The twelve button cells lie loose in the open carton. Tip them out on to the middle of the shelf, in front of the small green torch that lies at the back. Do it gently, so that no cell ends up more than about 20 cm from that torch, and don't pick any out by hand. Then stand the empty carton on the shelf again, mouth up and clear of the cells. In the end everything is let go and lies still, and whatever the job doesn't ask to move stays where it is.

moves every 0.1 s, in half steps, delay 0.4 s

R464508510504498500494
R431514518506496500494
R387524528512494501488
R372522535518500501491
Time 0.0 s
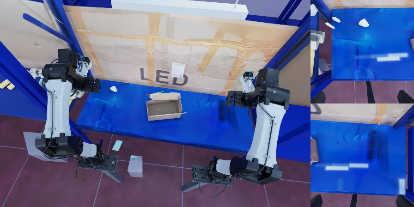C557 R598656356508586550599497489095 L425657375506588546599501484095

R366524543522506501487
R370522551524510503491
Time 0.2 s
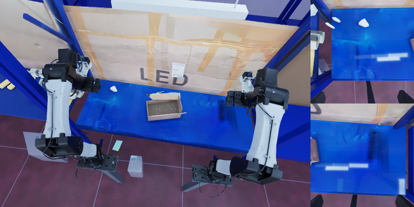C557 R590659358505586550600497495088 L425657375506588546599501484095

R375526556526514503487
R375530560526514503491
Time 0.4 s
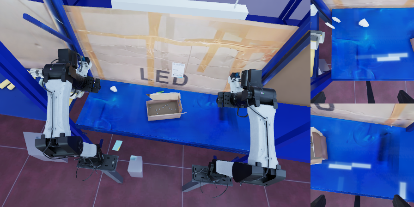C557 R577662359502585552600497501080 L425657375506588546599501484095

R371536563524514503487
R369538563526512505491
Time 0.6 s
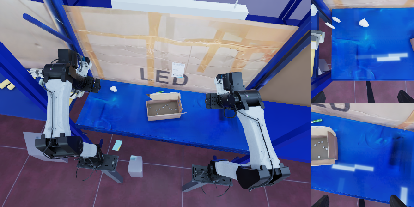C557 R565665361500583556600497504072 L425657375506588546599501484095

R369540561526510505487
R367542559528508507491
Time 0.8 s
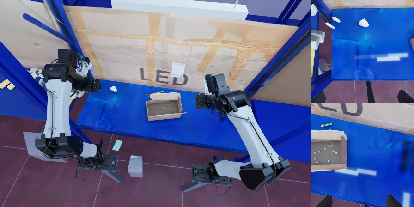C557 R556667364499581558600497505066 L425657375506588546599501484095

R367546559528508507487
R367550557528506507491
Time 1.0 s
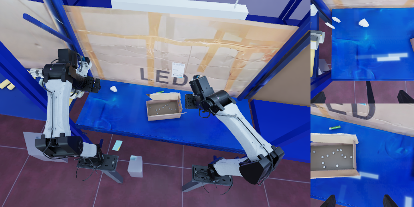C557 R544672367499580561600496506058 L425657375506588546599501484095

R369558557526504507492
R369560555526504507500
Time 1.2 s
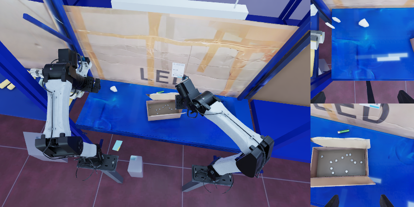C557 R532677371498577564600496507049 L425657375506588546599501484095

R376560552528502509500
R382554550529502511500
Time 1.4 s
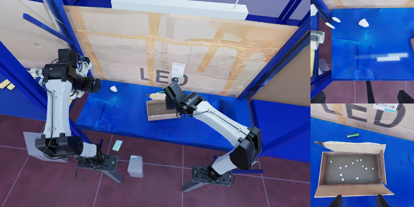C557 R518685374497574568600496509041 L425657375506588546599501484095

R408538545527502513500
R428528540523504511500
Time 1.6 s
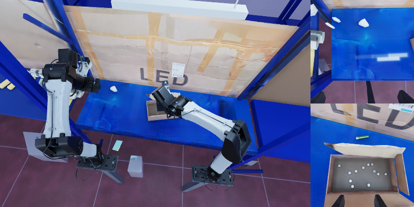C557 R508693377497572569599494510038 L425657375506588546599501484095

R450514533519506511500
R459510528516506509500
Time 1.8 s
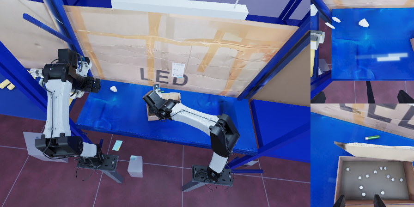C557 R502700379496570571599494512038 L425657375506588546599501484095

R473498519512506507500
R481490515510504505500
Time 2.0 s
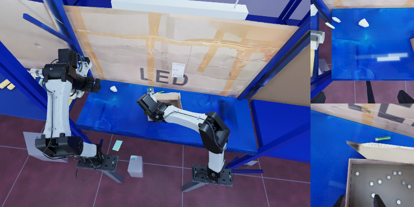C557 R496705381495568573599495512038 L425657375506588546599501484095

R487484513510504505500
R489484511508504504500
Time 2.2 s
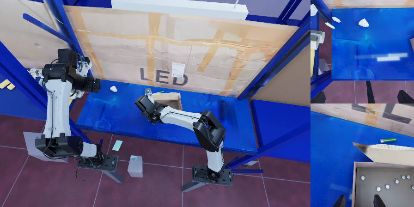C557 R494707382494566575599496512038 L425657375506588546599501484095

R490486508508504504500
R492488508506504502500
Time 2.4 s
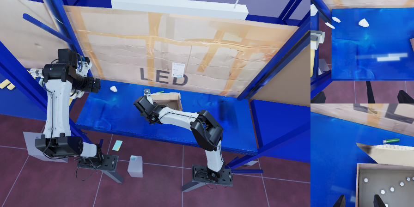C557 R493708383494565576599496511038 L425657375506588546599501484095

R492490506506504502500
R496496504
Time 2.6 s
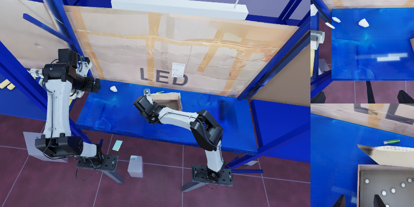C557 R492708383493564576599497511038 L425657375506588546599501484095

hold
hold
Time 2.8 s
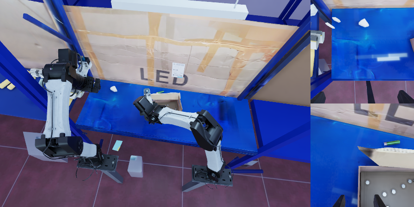C557 R492706384493563577599498510038 L425657375506588546599501484095

hold
hold
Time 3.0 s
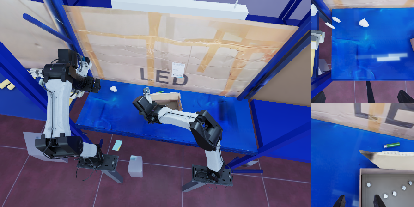C557 R491706384494562578600498510038 L425657375506588546599501484095

hold
R495520524
